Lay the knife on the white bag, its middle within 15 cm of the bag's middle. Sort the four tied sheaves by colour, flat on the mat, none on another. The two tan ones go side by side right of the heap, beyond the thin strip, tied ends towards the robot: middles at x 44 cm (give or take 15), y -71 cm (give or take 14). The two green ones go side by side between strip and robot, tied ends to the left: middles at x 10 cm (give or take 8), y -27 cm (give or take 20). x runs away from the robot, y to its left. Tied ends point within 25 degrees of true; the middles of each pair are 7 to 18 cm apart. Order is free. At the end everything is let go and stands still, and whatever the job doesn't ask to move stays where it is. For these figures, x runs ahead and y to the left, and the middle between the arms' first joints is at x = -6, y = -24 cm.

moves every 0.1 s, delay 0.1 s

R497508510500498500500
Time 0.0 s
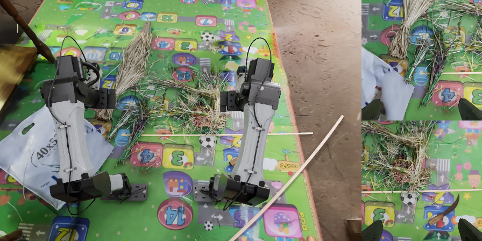C562 R549654345500589545600501498092 L426652350501588547600501497092

R494516521500496500500
R490524529499490500500
R488527530498486500500
R487526530499482500500
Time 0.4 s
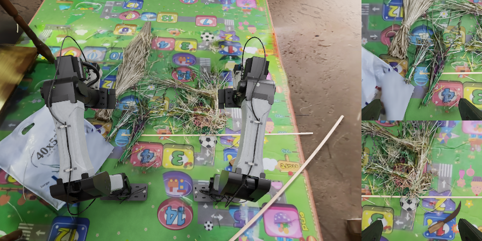C562 R548660354498589545600500504092 L426652350501588547600501497092

R484525530501479501500
R483525529501478502492
R481525529500477502492
R481525530500476502492
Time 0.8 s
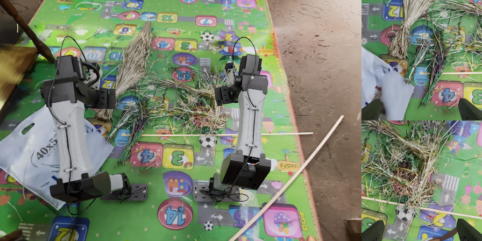C562 R545668364491589544597499522085 L426652350501588547600501497092

R480524531501475502495
R481522531502475502494
R481519532503476502500
R481515535504476502494
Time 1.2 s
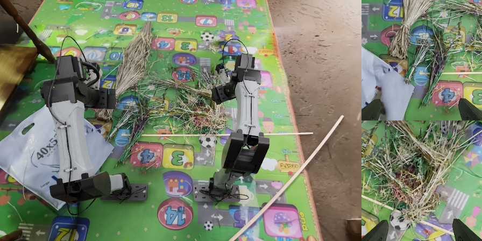C562 R542679373481591537590502543077 L426652350501588547600501497092

R481513536505476503495
R481513536506475503493
R480514536506475503495
R480514536506475503494
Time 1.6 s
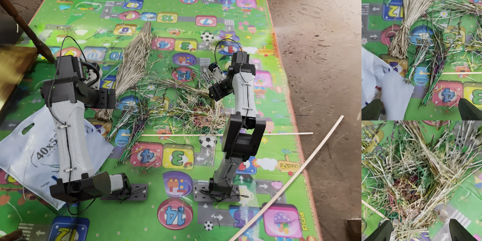C562 R539686383473590533581503559070 L426652350501588547600501497092

R480514536505475503495
R480516534504476503493
R479517533504476503495
R478519532505476503494
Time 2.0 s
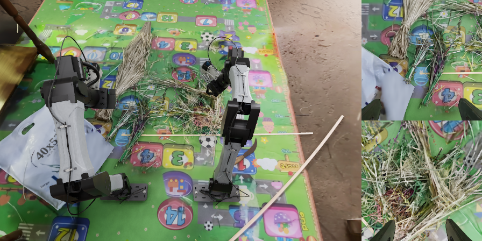C562 R535695395464590525564504577060 L426652350501588547600501497092

R478520531505476504500
R478519527504478504494
R479517524504482504495
R480513520505485504500
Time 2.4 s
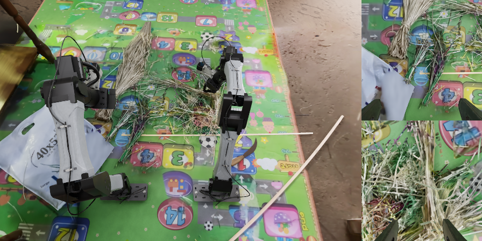C562 R531704403459589518547504588053 L426652350501588547600501497092

R484505513504489503500
R485504509503493503500
R486504509503495503500
R486506509502496504500
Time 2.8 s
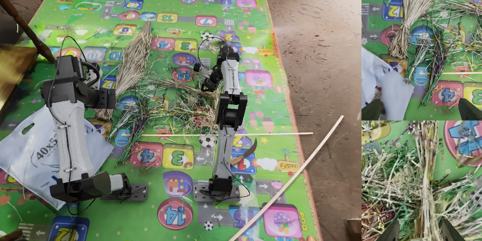C562 R529706406457589516540503591052 L426652350501588547600501497092

R486507509502497504500
R487507508502497503500
R487505508502498503500
R487506507501498503500
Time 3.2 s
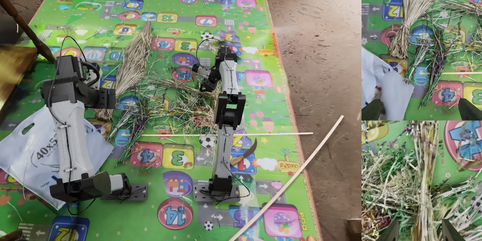C562 R527709408457589516539502592052 L426652350501588547600501497092

R488506507501498503500
R489504506501498503500
R490501506502498503500
R491498505502499503500
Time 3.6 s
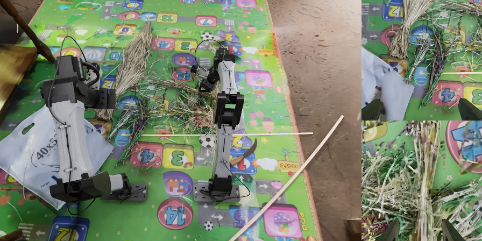C562 R526711409457589515538503592052 L426652350501588547600501497092

R491498505502499503500
R492498504501499503500
R491498504501499503500
R492499502501499503500
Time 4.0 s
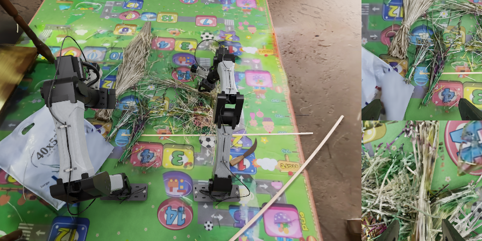C562 R526710410456588517538501593052 L426652350501588547600501497092

R495500500
R498501500
R500502499
R500502499
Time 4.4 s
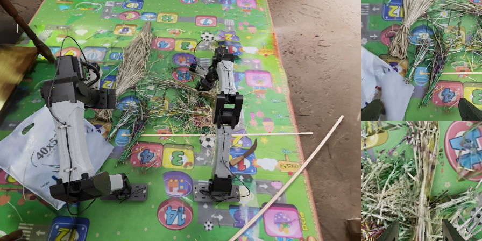C562 R524710410454587517537501593052 L426652350501588547600501497092

R501502499
R501502499
R501502499
R501502499
R501502499
R501502499
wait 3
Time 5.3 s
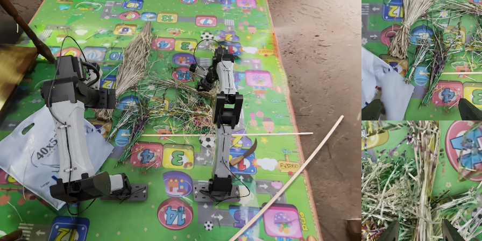C562 R524710410454587516537502593052 L426652350501588547600501497092

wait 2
R503510501
R504517502500502500500
R504519500
R500513500
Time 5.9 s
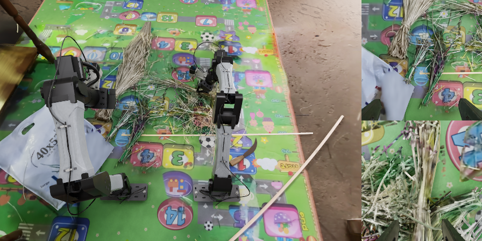C562 R524716410454587516538503593052 L426652350501588547600501497092

R498507502
R497505503
R497505502
R496505502
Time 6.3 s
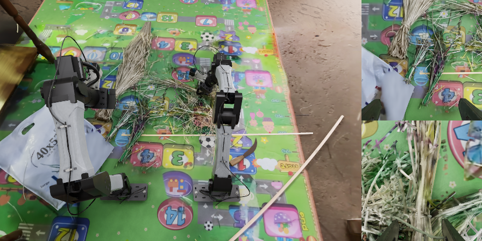C562 R524719411454587517539502592052 L426652350501588547600501497092

R495507501
R493508501
R493508500
R494506500
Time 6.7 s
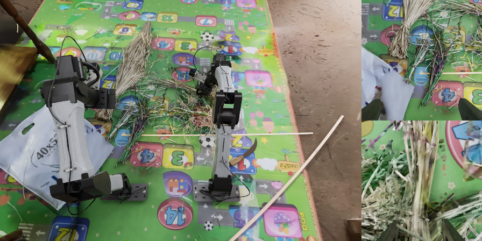C562 R523721411454587518539502592052 L426652350501588547600501497092

R496503500
R497501500
R497500501
R497500501
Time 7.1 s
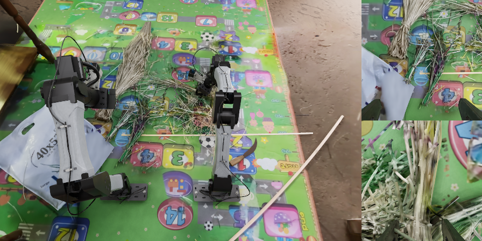C562 R523722411454587517539503592052 L426652350501588547600501497092

R498500501
R499500501500500499460
R500499501501500499460
R501499501501500499469
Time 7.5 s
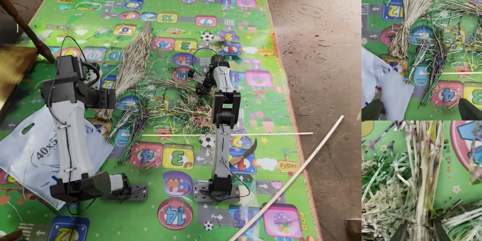C562 R522722411454587517539503592018 L426652350501588547600501497092

R501499501500500499482
R501499500500500499483
R501499500500500500483
hold
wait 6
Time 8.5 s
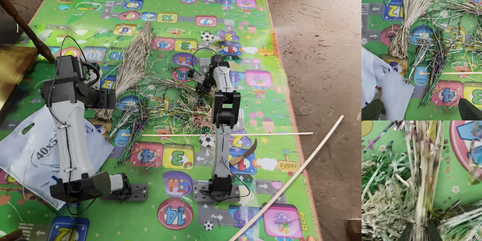C562 R522722411454587517539503592018 L426652350501588547600501497092

hold
hold
R500487504
R499475507
R500464505
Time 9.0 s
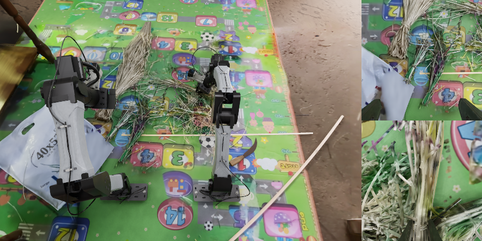C562 R522719411454588515539505592018 L426652350501588547600501497092

R501460500503500500490
R507462493503502500490
R513462490503503500490
R523460486503507500490
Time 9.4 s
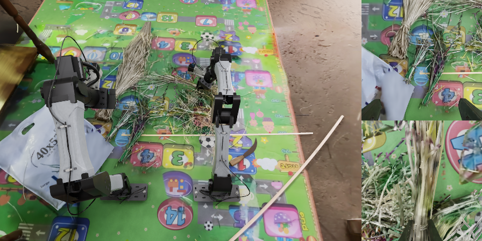C562 R522712410454588514539506592018 L426652350501588547600501497092

R533453486505512500490
R541456487506516500490
R544463487505518501490
R543473485502518501490
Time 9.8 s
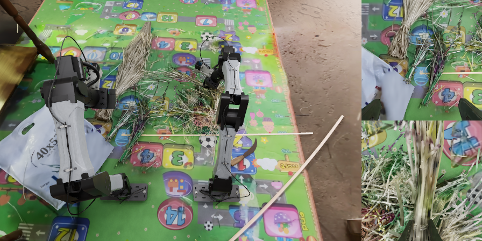C562 R534703406457587522550503586018 L426652350501588547600501497092

R543480485501519501490
R543483486502519501490
R543483486503519501490
R543481485503519501490
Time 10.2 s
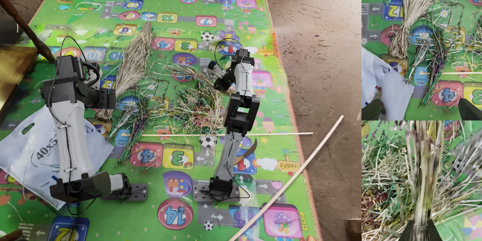C562 R548703403461587530566504575018 L426652350501588547600501497092

R543481485503519500490
R542482486503519500490
R542483486503519500490
R542483485503519500490
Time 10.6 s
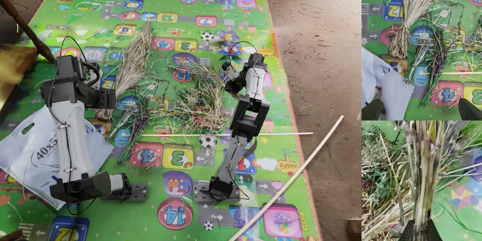C562 R561702399467587537579504561018 L426652350501588547600501497092

R543483485503519500490
R543483485503519500490
R543483485504519500490
R542484484503519500490
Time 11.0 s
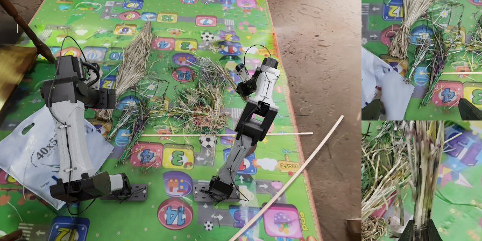C562 R576702396475587543589503545018 L426652350501588547600501497092

R542484484503519499490
R542483485503519499490
R542483484503519499490
R543483484504519499490
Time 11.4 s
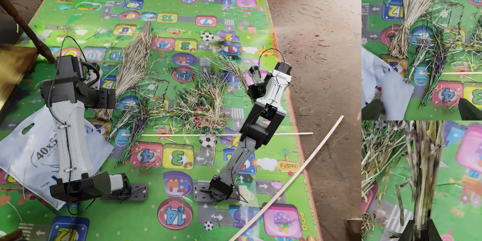C562 R589702392483586547596504528018 L426652350501588547600501497092

R543483485504519499490
R542487484503519499490
R542490485503519499490
R540499486503519498490
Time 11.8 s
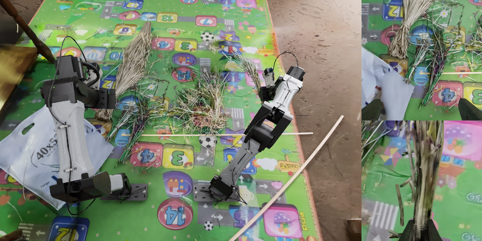C562 R603701389493585551599502510018 L426652350501588547600501497092

R537509487502519499490
R527523486500518501490
R521533486500516502490
R513539487498512502490
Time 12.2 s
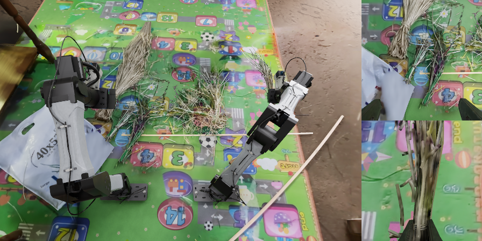C562 R613704387504583555600499495018 L426652350501588547600501497092

R508538488498509503490
R505534490498506503490
R503524491498505502490
R502521491498504502490
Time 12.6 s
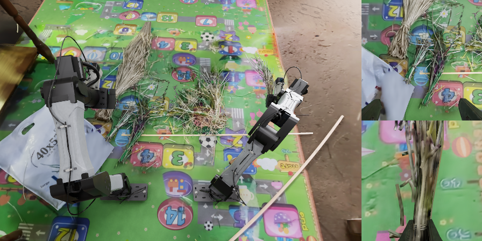C562 R615715386506584555599500488018 L426652350501588547600501497092

R502518492498503501490
R501519492498502501490
R501520492498502501490
R501519492
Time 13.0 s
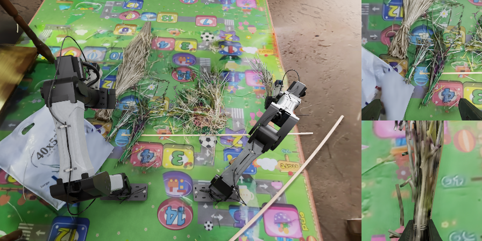C562 R616718386507584554599500487018 L426652350501588547600501497092

R501517492
R501516492
R501516492
R501514492
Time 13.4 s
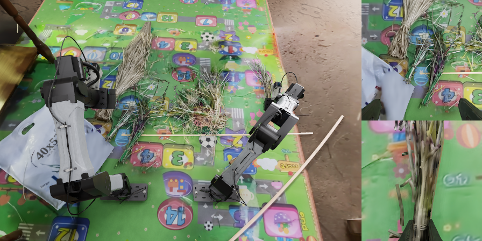C562 R616721386507584554599500487018 L426652350501588547600501497092

R500511492
R501509492
R501507493
R501507493
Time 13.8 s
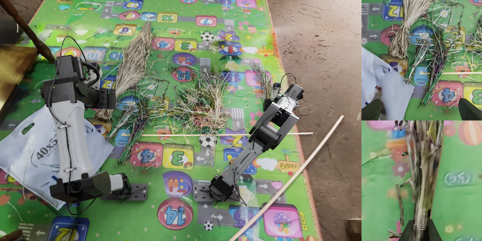C562 R616722386507584554599500487018 L426652350501588547600501497092

R501507493
R501505494499502501535
R502502496500502501535
R502500498500501500525
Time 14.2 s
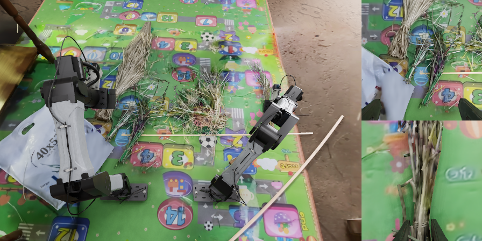C562 R616724384507584553599501485051 L426652350501588547600501497092

hold
hold
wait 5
R501487503
R504475506
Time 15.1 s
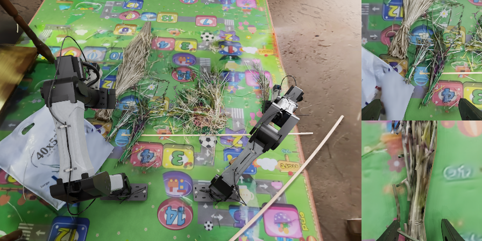C562 R615725383506585552599502485052 L426652350501588547600501497092

R504460507
R507446510504500497500
R497445507502500497500
R490438507502500496500
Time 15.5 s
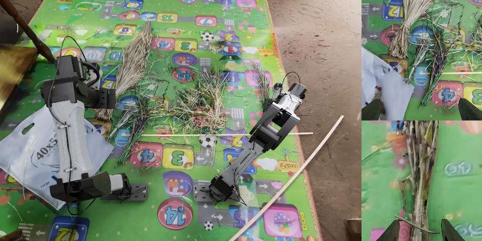C562 R614719382502588547599506484052 L426652350501588547600501497092

R482438509501500495500
R472441512500499494500
R464451514499499495500
R462459512498500495500
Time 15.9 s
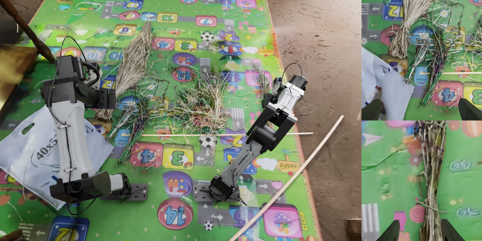C562 R606708382502591542599505485052 L426652350501588547600501497092

R462465510498501496500
R462468508498501496500
R460472507497501497500
R459476506497501497500
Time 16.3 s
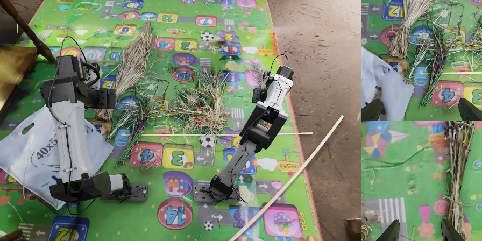C562 R593704383502594534599503485052 L426652350501588547600501497092

R458479505496502498500
R458480504496502498500
R459480504497502498505
R460479506498502497505
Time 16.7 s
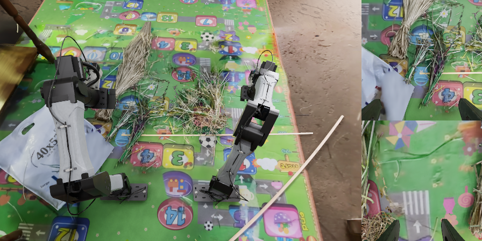C562 R578705384500597524599503485054 L426652350501588547600501497092

R459477506498502497500
R459477507498502498500
R459477510499502498500
R460480510499502498500
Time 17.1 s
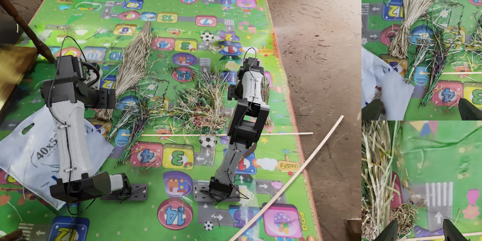C562 R563703383500599516599502485056 L426652350501588547600501497092

R473485508500502498500
R476492508500502498500
R479497507499502499500
R477500506498502499500
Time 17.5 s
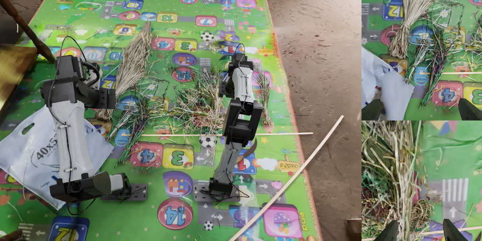C562 R556701384501599514599501484056 L426652350501588547600501497092

R481500507
R486504506
R491505506
R492507505
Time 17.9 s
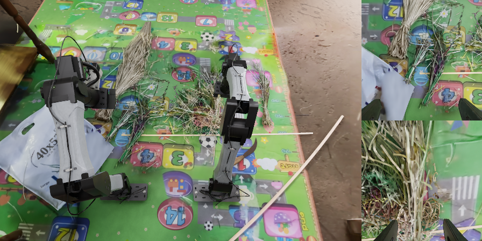C562 R550702385501599512598501482056 L426652350501588547600501497092

R491510502
R491511500
R491510501
R491509501
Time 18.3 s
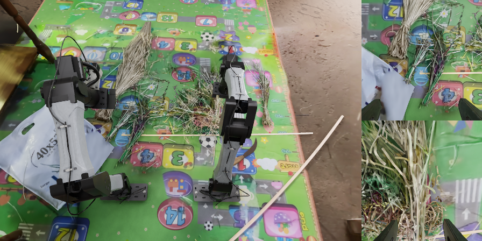C562 R549705385501599513598501482056 L426652350501588547600501497092

R492508501498499499500
R493506501
R495504501
R495502501
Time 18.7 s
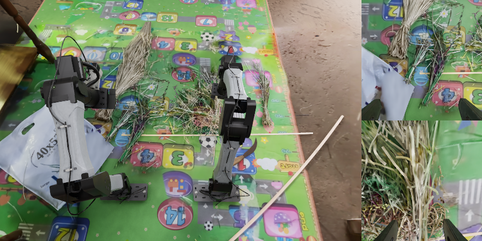C562 R548707385501599512598501482056 L426652350501588547600501497092

R495501502
R495501502
R496501502
R499499503
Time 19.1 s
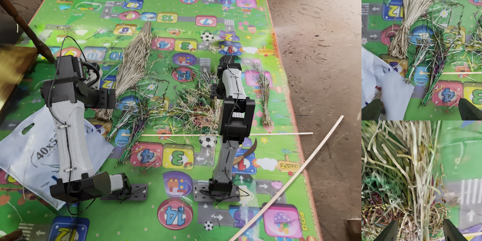C562 R547708385502599510598500483056 L426652350501588547600501497092

R500497503
R500497503
R500498501
hold
